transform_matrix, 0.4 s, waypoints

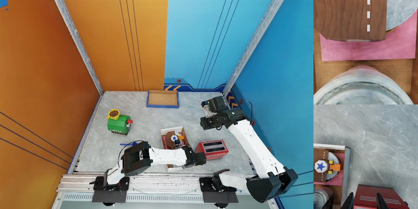R 271 -228 234, 41 10 -91, 25 -97 0, 31. L 131 -89 38, 35 5 -94, 18 -98 1, 74. Camera -123 40 882, 64 1 -77, 1 -100 0
right matrix: 0.878 0.250 0.408 0.271 0.227 -0.968 0.104 -0.228 0.421 0.001 -0.907 0.234; gripper: 0.031
left matrix: 0.919 0.181 0.350 0.131 0.174 -0.983 0.051 -0.089 0.353 0.014 -0.936 0.038; gripper: 0.074

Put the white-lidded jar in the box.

right matrix: 0.879 0.249 0.407 0.271 0.227 -0.968 0.103 -0.228 0.420 0.001 -0.908 0.234; gripper: 0.032
left matrix: 0.920 0.181 0.348 0.130 0.171 -0.984 0.059 -0.089 0.353 0.005 -0.936 0.033; gripper: 0.032
